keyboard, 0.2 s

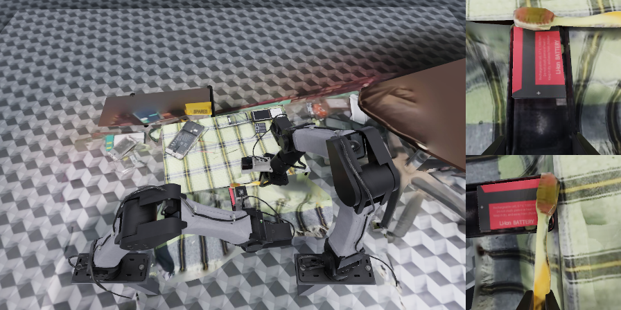R 77 826 415, -45 88 -13, -9 10 99, 11. L 10 846 307, -10 79 61, 99 0 16, 53. Camera 846, -2 85 53, 100 2 0

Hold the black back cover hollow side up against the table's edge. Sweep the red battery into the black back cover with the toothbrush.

R> r7 w3 x11 L> x16
